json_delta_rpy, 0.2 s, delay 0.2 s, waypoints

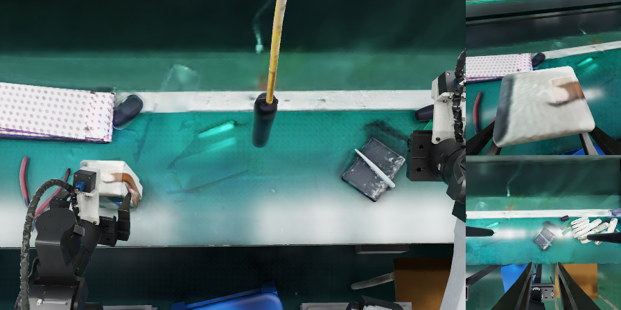R 273 -300 309, 49 -1 -87, -2 -100 0, 37. L 238 223 117, 78 -14 -61, -18 -98 -1, 92. Camera 60 -12 1054, 26 0 -97, -1 -100 0

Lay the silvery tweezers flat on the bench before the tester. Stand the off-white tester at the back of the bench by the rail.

{"right": {"position": {"x": 3.7, "y": -0.8, "z": -24.5}, "rotation": {"roll": -0.1, "pitch": 0.6, "yaw": 4.9}, "grip": 0.39}, "left": {"position": {"x": -29.3, "y": 4.7, "z": 31.6}, "rotation": {"roll": 3.6, "pitch": 4.9, "yaw": -3.2}, "grip": 1.00}}
